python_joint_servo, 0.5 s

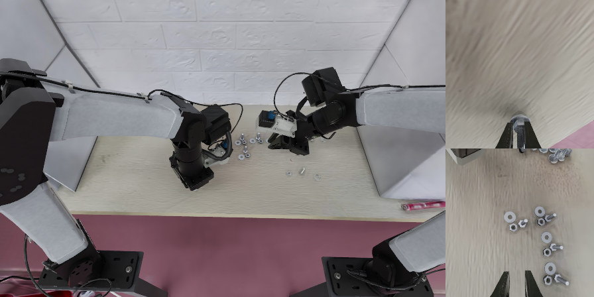R joints 21 92 54 -25 -29 -63, 304 -106 75, 19 59 -78, 98 -5 21, 16. L joints -46 101 62 -53 0 6, 202 101 25, -2 2 -100, -79 -62 0, 12. Camera -85 12 569, 60 3 -80, 3 -100 -1
right.servo_j([0.367, 1.607, 0.934, -0.437, -0.502, -1.104])
right.gripper.move(0.016)
left.servo_j([-0.803, 1.759, 1.090, -0.932, 0.000, 0.103])
left.gripper.move(0.012)

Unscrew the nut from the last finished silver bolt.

right.servo_j([0.558, 1.534, 0.735, -0.029, -0.548, -0.751])
left.servo_j([-0.658, 1.531, 1.046, -0.969, 0.177, 0.233])
left.gripper.move(0.000)
